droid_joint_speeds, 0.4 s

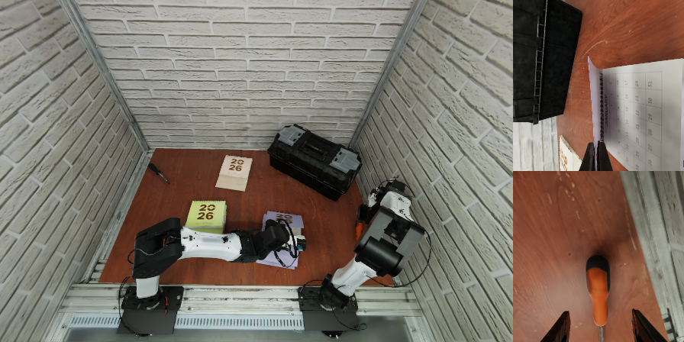R joints -38 95 65 -50 -4 -17, 262 -498 74, 16 -5 -99, -35 -94 -1, 55. L joints -74 111 68 3 -31 51, 224 -154 109, 68 -49 -55, -59 8 -80, 2. Camera -130 -50 876, 63 0 -77, 0 -100 1

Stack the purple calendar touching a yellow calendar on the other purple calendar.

[0.00, 0.00, 0.00, 0.00, 0.01, 0.00, 0.41, 0.00, 0.00, 0.01, -0.01, 0.00, 0.00, 1.00]
